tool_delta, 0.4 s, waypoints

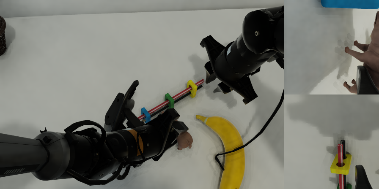R 135 507 348, -15 96 22, 53 27 -80, 21. L 48 538 248, 67 60 44, 50 -80 33, 31. Camera 587, -3 84 54, 100 4 0

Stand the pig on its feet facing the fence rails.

R500500500500500500501 L499493506499499499489
